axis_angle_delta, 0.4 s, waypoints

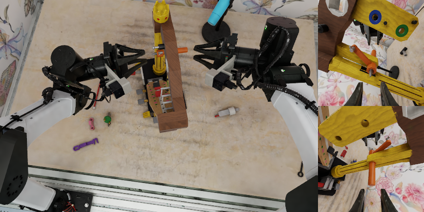R 448 -62 246, 14 96 -22, 45 14 88, 24. L 424 86 232, 33 -94 4, -36 -17 -91, 26. Camera 159 1 764, 25 4 -97, 13 -99 -1

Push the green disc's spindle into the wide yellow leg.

right gripper: 2.3
left position: -0.4 1.5 -2.0; rotation: -0.20 0.89 0.42 27.4; gripper: 2.6
